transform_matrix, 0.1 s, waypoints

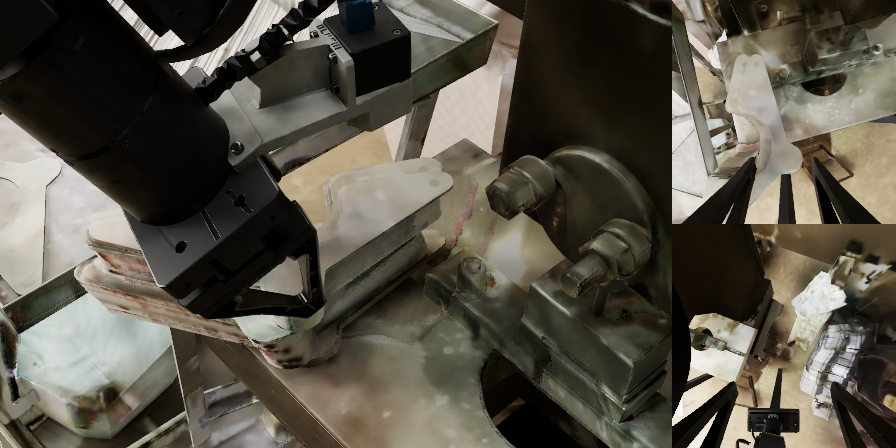R 279 -352 303, 47 1 -88, 1 -100 -1, 93. L 255 141 103, 40 -29 -87, -58 -82 1, 57. Camera -26 -47 460, 62 34 -70, 49 -87 0
right matrix: 0.880 0.011 0.475 0.279 0.006 -1.000 0.013 -0.352 0.475 -0.008 -0.880 0.303; gripper: 0.093
left matrix: 0.709 -0.579 0.404 0.255 -0.500 -0.815 -0.292 0.141 0.498 0.005 -0.867 0.103; gripper: 0.057

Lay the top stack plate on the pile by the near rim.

right matrix: 0.880 0.012 0.475 0.279 0.006 -1.000 0.013 -0.351 0.475 -0.008 -0.880 0.303
left matrix: 0.713 -0.577 0.398 0.258 -0.501 -0.816 -0.287 0.140 0.491 0.005 -0.871 0.096
